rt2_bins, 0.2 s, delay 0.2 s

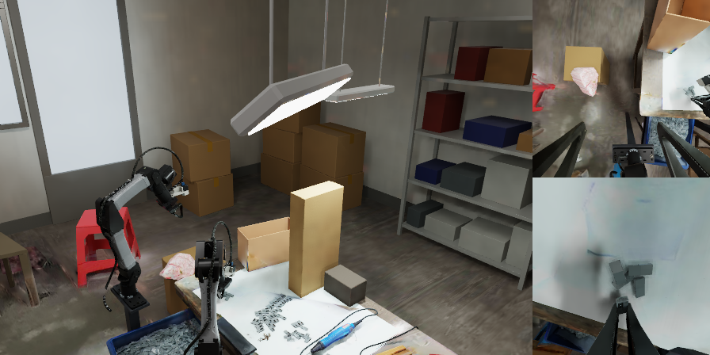R 274 20 27, 12 8 -99, 33 -94 -3, 12. L 276 354 296, 46 0 -89, -2 -100 -1, 93. Camera -526 -1172 1089, 62 70 -35, 75 -67 0

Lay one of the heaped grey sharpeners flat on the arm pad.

0 121 107 130 126 131 121 233 128 128 128 128 128 128 0
